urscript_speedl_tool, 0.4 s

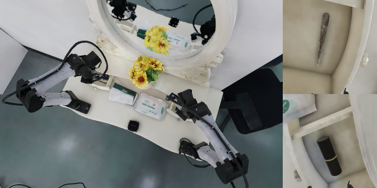R 222 958 149, -1 98 20, 69 -14 71, 32. L -301 971 338, 0 100 5, -15 5 -99, 25. Camera 1238, -1 97 24, 100 1 0

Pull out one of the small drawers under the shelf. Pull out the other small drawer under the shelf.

speedl(in_tool([-0.008, 0.011, 0.061, 0.25, -0.24, -0.46]), a=5) # right
rq_move(166) # right
speedl(in_tool([0.002, -0.018, 0.095, -0.13, -0.01, 0.34]), a=5) # left
rq_move(187) # left
